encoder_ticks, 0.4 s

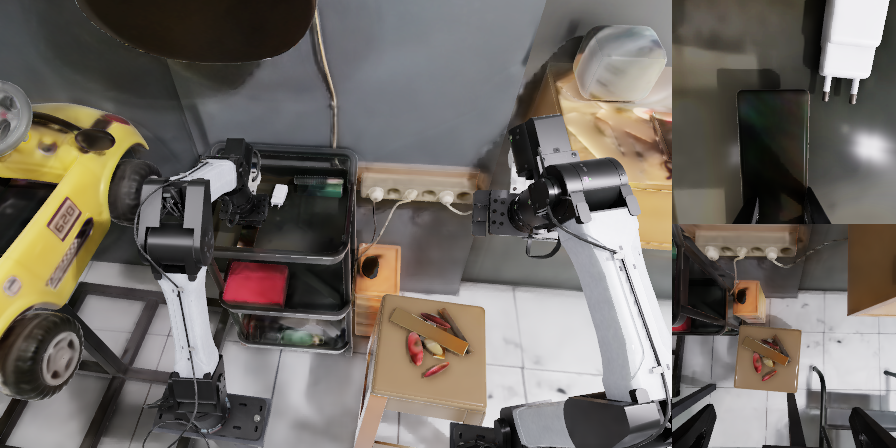R joints 17 76 98 -84 8 13, 271 -214 317, 48 1 -88, 3 -100 0, 95. L joints 4 118 83 -41 2 1, 436 297 33, 24 -1 -97, 4 -100 2, 29. Camera -215 -20 920, 60 11 -79, 13 -99 -3
2242,2914,3163,1094,2137,2196,95,2093,3391,2991,1579,2066,2061,29

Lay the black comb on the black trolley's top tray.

2242,2914,3163,1094,2137,2196,95,2094,3401,2968,1632,2078,2063,14
